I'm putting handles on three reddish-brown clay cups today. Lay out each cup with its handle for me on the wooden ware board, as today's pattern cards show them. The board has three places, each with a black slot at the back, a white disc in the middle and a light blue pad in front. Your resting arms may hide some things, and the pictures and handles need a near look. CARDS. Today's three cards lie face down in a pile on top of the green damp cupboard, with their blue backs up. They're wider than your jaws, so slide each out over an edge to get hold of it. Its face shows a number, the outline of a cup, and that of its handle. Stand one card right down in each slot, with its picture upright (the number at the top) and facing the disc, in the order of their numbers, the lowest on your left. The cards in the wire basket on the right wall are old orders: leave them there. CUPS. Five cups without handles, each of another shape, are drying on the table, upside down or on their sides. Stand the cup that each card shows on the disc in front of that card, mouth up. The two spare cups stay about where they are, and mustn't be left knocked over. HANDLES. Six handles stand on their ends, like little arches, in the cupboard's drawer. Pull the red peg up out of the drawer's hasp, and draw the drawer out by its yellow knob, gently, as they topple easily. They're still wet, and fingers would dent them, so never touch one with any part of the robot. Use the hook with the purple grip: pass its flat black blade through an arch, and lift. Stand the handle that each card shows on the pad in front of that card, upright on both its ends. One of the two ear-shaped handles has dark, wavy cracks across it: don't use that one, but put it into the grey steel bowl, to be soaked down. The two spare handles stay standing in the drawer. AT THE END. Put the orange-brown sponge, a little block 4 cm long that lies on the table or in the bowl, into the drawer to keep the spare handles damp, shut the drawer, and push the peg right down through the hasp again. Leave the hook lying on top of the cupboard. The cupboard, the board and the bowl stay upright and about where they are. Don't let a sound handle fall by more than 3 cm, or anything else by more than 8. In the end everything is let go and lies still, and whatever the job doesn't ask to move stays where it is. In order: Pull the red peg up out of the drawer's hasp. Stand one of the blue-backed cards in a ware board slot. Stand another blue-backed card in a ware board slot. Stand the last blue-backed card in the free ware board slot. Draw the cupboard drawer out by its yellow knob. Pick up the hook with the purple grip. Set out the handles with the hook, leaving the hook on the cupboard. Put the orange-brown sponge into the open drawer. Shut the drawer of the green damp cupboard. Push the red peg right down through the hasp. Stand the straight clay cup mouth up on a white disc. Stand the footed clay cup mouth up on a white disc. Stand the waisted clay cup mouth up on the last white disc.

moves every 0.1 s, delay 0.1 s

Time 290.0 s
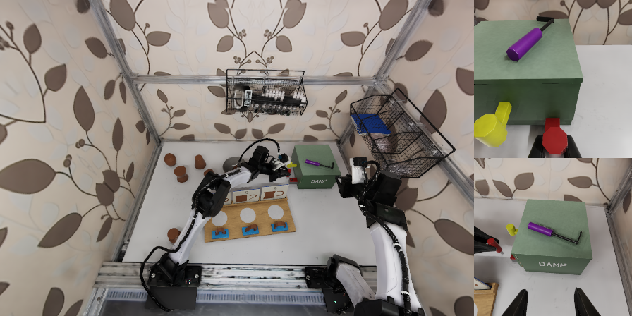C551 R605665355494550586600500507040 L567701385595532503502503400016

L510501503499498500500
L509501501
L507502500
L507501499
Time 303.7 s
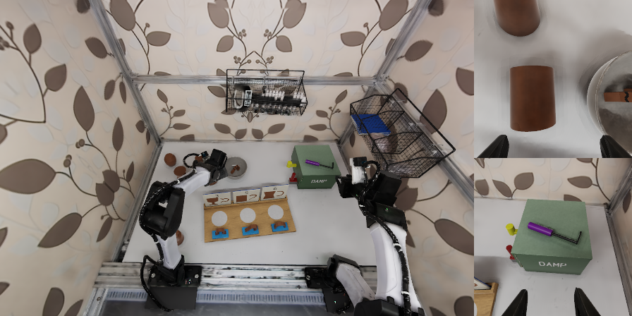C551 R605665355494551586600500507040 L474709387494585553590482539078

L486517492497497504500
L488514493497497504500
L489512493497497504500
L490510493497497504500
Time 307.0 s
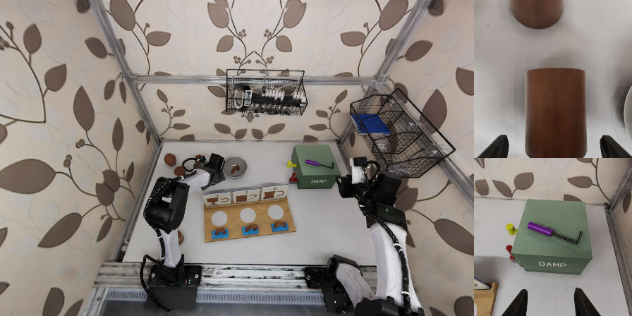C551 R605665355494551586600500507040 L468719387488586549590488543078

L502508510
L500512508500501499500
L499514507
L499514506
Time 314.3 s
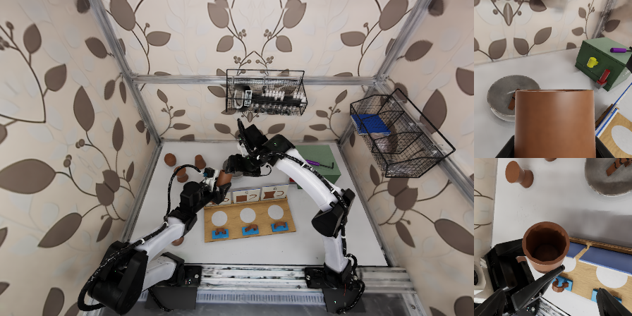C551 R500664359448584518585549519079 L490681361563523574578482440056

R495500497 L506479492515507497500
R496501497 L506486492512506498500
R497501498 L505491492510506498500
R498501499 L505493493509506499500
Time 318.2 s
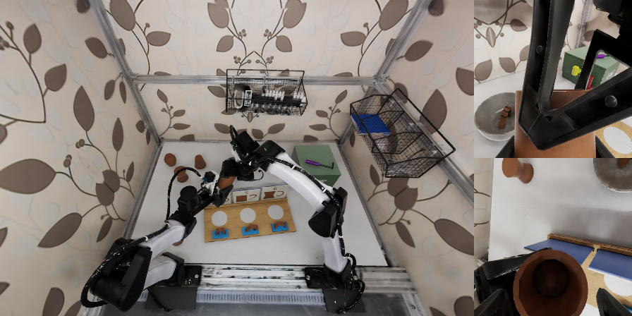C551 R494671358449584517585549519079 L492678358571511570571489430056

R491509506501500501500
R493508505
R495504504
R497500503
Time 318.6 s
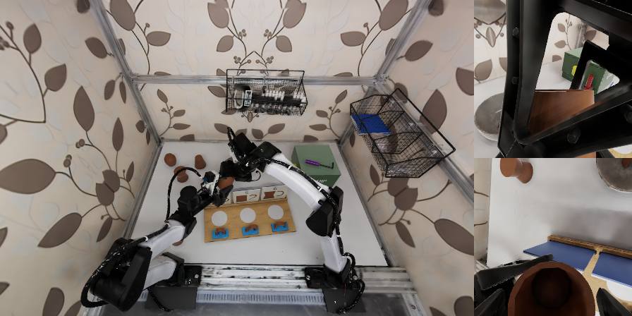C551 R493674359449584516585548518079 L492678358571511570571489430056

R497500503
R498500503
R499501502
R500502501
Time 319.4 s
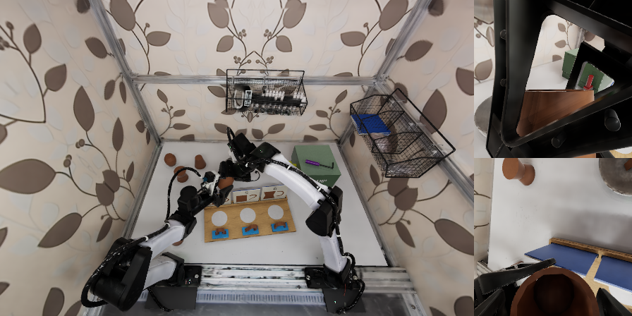C551 R492674359448584517585549519079 L492679358571512570571489430056

R501499500501500500494
R501499500501500500494
R501499500501500500488
R500496500501500501488
R500496499501500501488
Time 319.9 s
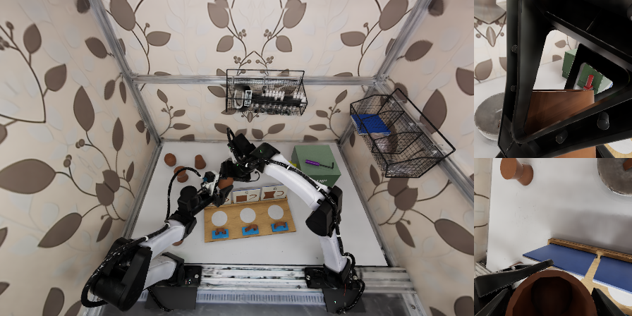C551 R492675360448584517585549519067 L492679358571512570571489430056

R500496499500500501488
R501496499500500501488
R501495499500500501488
R501495499500500501494
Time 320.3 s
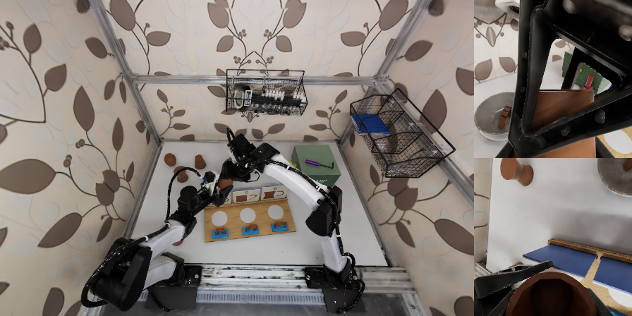C551 R492675360448584517585549519055 L492679358571512570571489430056

R501495499500500501494
R501495499500500501494
R501496499500500501504
R501496499
R501496499
R500496499
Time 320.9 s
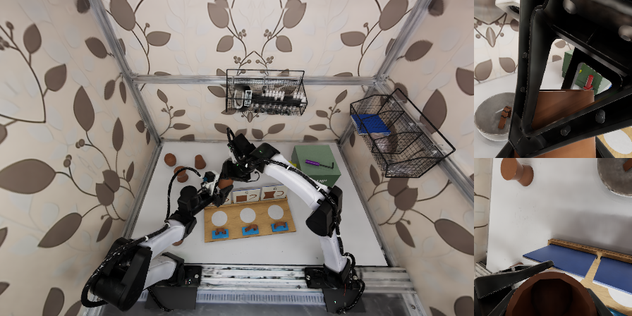C551 R492675360448584518585549519055 L492678358571511570570489430056

R500497499
R500498499
R500498499
R500498499
R500498499
R500498499
R500498498
R499498498
R499498498
R500498499
R500498499
R500498499
R499499498
R499499498
hold
hold
L500502500
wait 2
L500502499
L500502499499500500519
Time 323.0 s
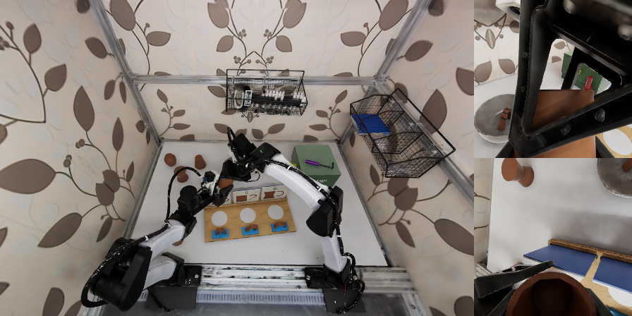C551 R492674360448583518585549519055 L493678358571511569570490430056

L500502499499500500519
L500502499500500501513
R501507506502502497500 L501502499
R501511507502502496500 L501502499
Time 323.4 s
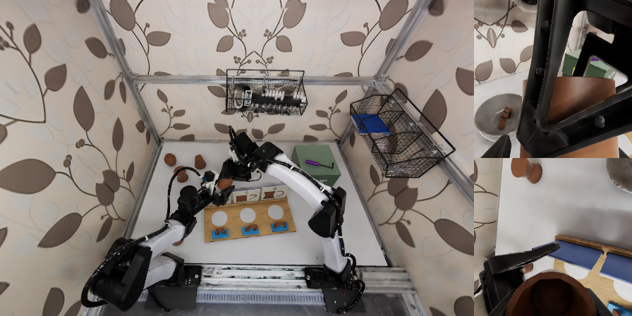C551 R491671358444582516583553520055 L492678358571511570571489430074

R501511507502502496500
R501511506501502496500
R500510505501501497500 L500501499
R499510504 L496503492499501501500
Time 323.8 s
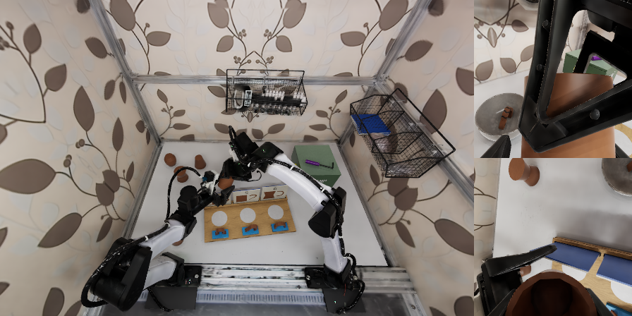C551 R492671359446582518584551519055 L492678358570511570571489431074

R498509503 L493504486498502502500
R498508502 L487504477497503501500
R498506501 L481504474497503501500
R504489495 L480503477498502501500
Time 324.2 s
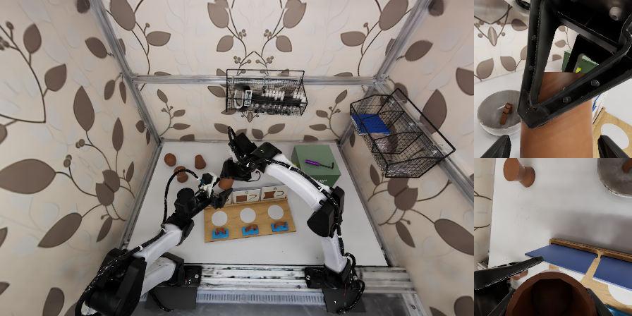C551 R492673360448583518585549519055 L489677355570512570571489430074

R511473490 L483501481499502501500
R516462486 L487501485499502500500
R522453483504501501500 L493504489
R527449482506502500500 L498506493498503500500
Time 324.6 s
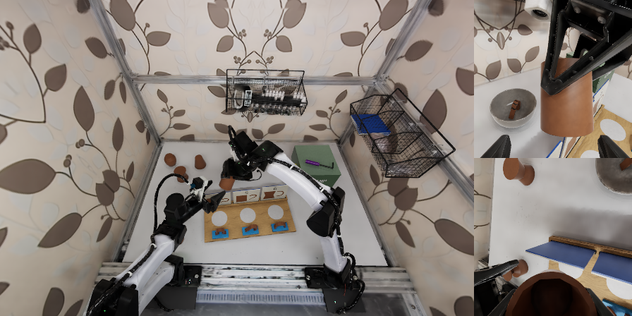C551 R493670358448584518585549518055 L483675350569510571572490431074

R529451481506502499500 L501507495498503501500
R528462484513505496500 L501507497
R528478487518507494500 L501506497
R529496486520509490500 L500505497
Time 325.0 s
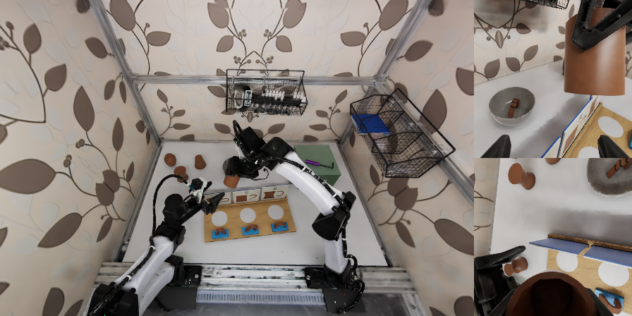C551 R500662354452584525588544520055 L483675349570510570571490430074

R525503491522510490500 L500504498
R521509499524511491500 L500502499
R519515502525512492500
R517519504523512494500
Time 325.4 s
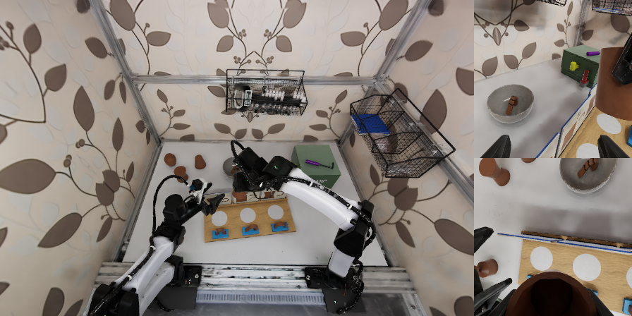C551 R507670347467586539594525522055 L483677349571511569570490430074

R513519506521511496500
R511517507520511498500
R509518507517509499500
R508519506514508499500
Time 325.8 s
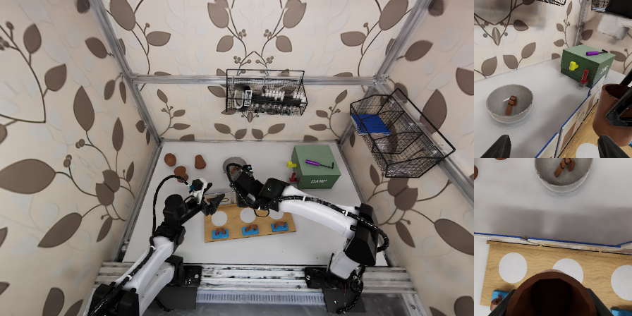C551 R511684344481583553597510520055 L483677348571511569570490429074

R506520506512507499500
R504512506510506501500
R503517504509505501500
R503525503507504500500
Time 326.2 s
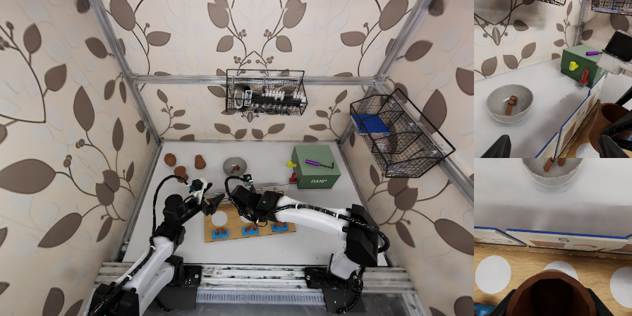C551 R512694343485579559598504519055 L483677348571511569570490429074

R504531502506504499500
R503531503504504499500
R502526505504504501500
R501519506504504502500
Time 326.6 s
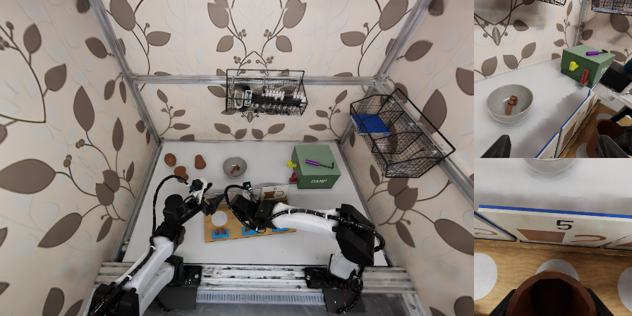C551 R513705342488579560598501518055 L483677348571511569570490429074

R502515505504503502500
R503512505504503501500
R505511504503503500500
R505510504503503499500
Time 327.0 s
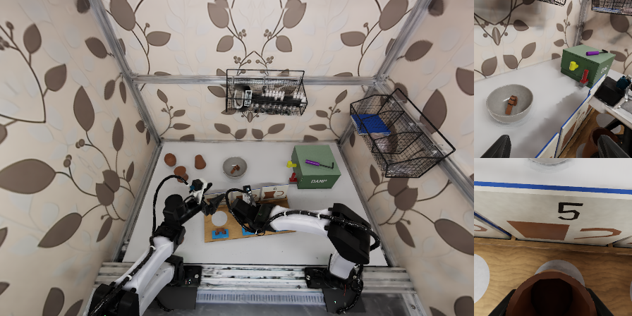C551 R513710342487578561598502518055 L483677348571511569570490429074

R506509503502503499500
R507509503502503498500
R507509503502503498500
R507509503502503498500
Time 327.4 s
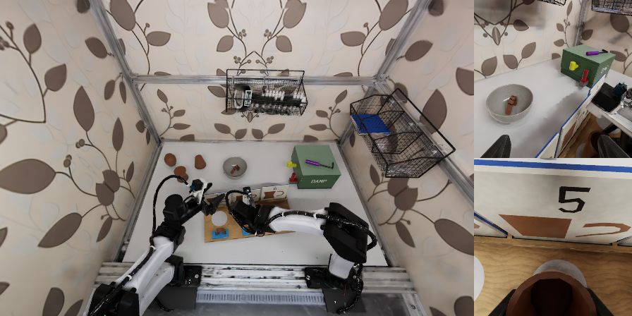C551 R513713342487578561598502518055 L483677348571511569570490429074

R507506503502503498500
R507503503502503498500
R507501503502503499500
R507500503503503499500
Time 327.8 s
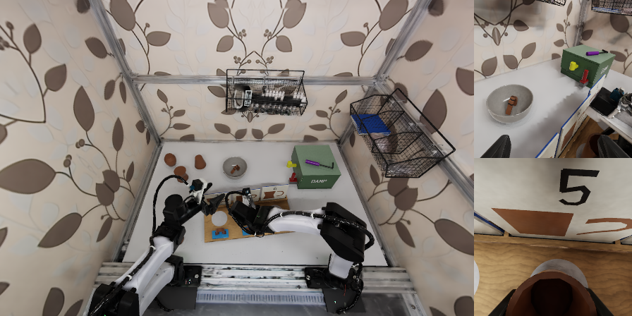C551 R513715342488578561598501518055 L483677348571511569570490429074

R507500503503503499500
R507500503502503499500
R506500502502503499500
R504499502
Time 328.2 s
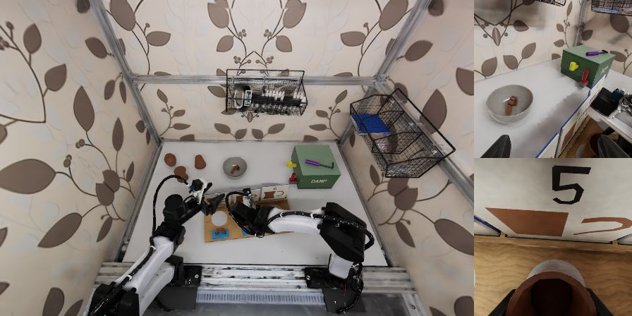C551 R514715343489578562599500517055 L483677348571511569570490429074

R503499501
hold
hold
hold
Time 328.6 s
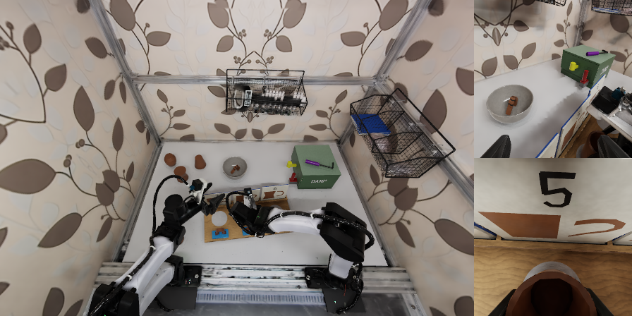C551 R514715343491577563599500515055 L483677348571511569570490429074

hold
R500500499500499500519 L498500497497501503507
R500500499500499500519 L496501494495502506507
R500500499499499500512 L489506487491503511500
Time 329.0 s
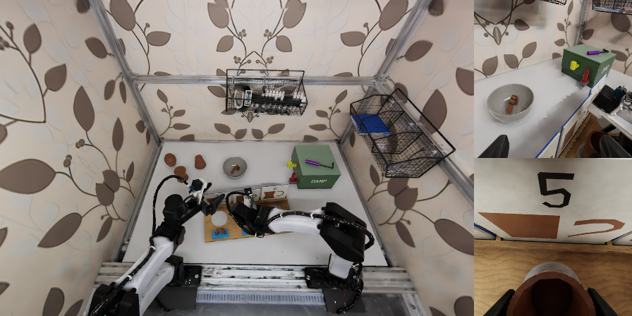C551 R515715343491577563599500515067 L482677348571513570571490430079

L485508481488505514500
R501487497500500501500 L481513476485506517500
R502475495 L480521471481507519500
R504466489 L480529470477507519500
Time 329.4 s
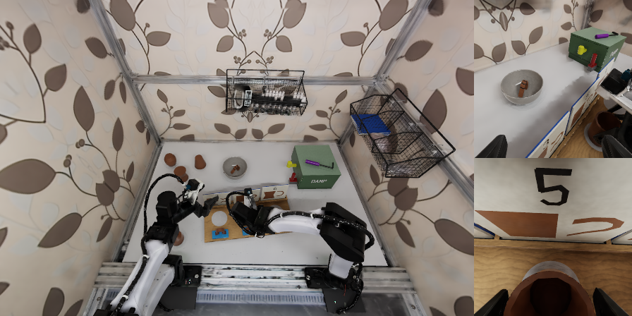C551 R515715343491577563599499515073 L475678346567527569573495432080

R504459484 L479533469475508519500
R501465482 L477531468475507519500
R501475482499500499500 L474529468476505520500
R502487489 L475525465477506520500
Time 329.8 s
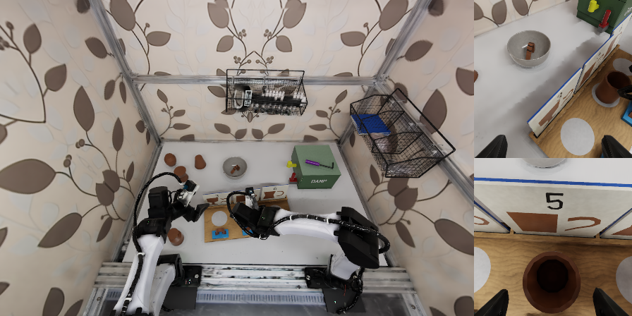C551 R515705338489577563599501516073 L465685341558553562574497433080

R503492495 L474522464478506521500
R503493499 L473520464478505520500
R501492500 L473519464478505520500
R499491501 L473518464478505519500
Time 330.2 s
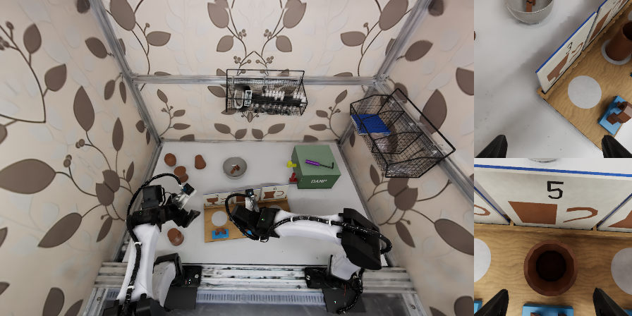C551 R516705336491578562599498517073 L455691335546574549573500432080

R499491501 L473516465479505519500
R498492501 L472515465479504519500
R499495501 L472514466479503519500
R500497500 L471513466478503519500
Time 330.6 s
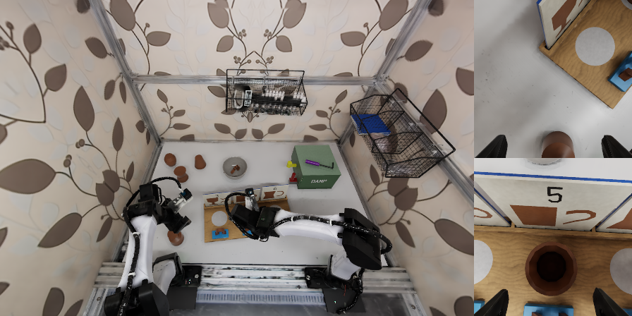C551 R516704336491578562599499516073 L446697329530589534572502430080

R500498500 L470511467479502519500
L474513467480502517500
L479514467482501514500
L486512470484501510500
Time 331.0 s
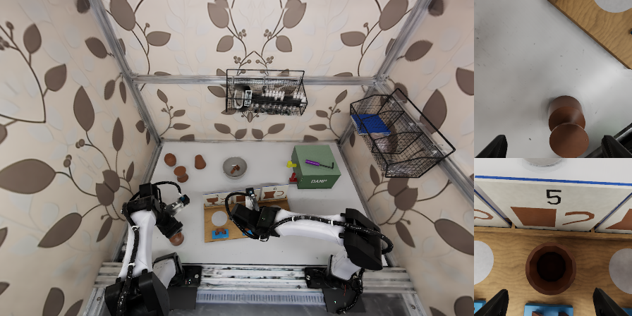C551 R516703336491578562599499516073 L437702323512597519570505429080

L494516473486500505500
L500517477488500501500
L503517481490500499500
L504513485493501499500
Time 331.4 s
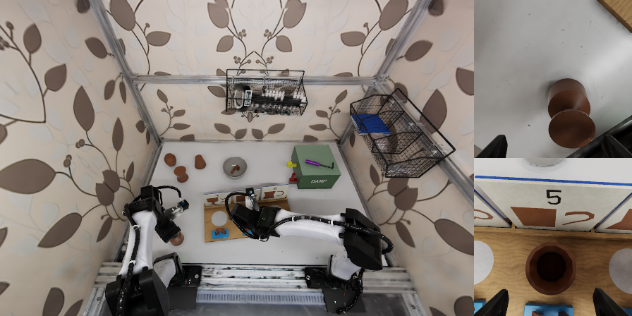C551 R516703336491578562599499516073 L433706319505599512570505428080

L504511487494501499500
L505510487494501498500
L505510487494501498500
L506510487494501498500
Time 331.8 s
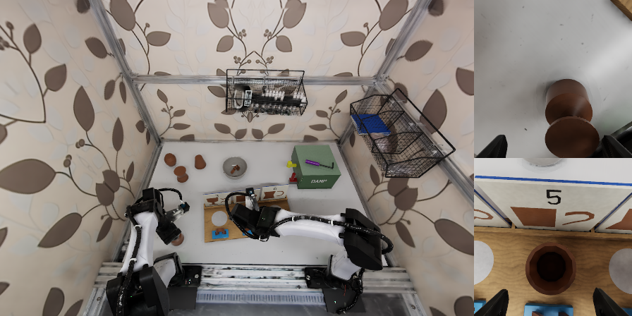C551 R516703336491578562599499516073 L433710319504599511569505428080

L506508487494500498500
L506505487494500498500
L505502487494500498500
L506502487494500497500
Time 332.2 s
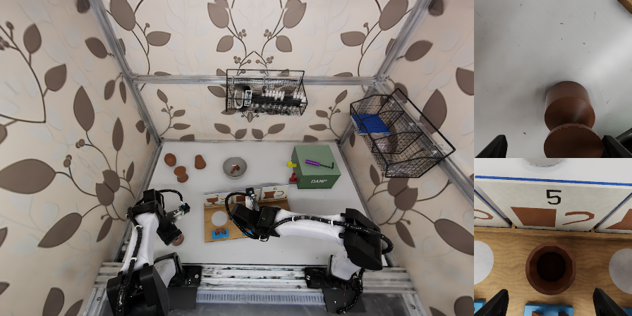C551 R516703336491578562599499516073 L433711319504599511569506428080

L506502486493500497500
L506502486493500497500
L506502487494500497500
L505501489495500498500
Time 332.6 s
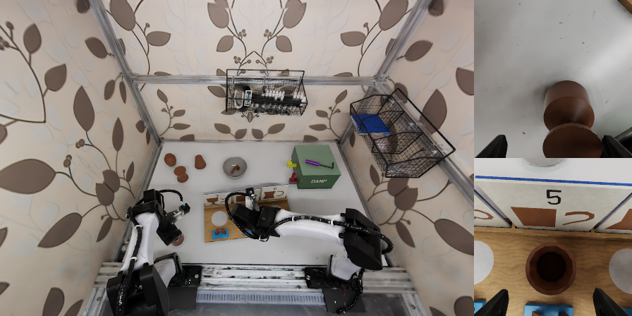C551 R516703336491578562599499516073 L433712318504599510569504428080

L504501492496500498500
L503500495
L501500498
hold
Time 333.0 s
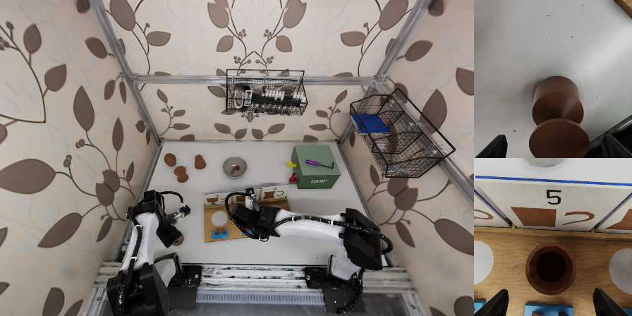C551 R516703336491578562599499516073 L434712315506600506569500428080

hold
L501499502
L501499502
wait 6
L499505503502498501500
L499511505502496501500
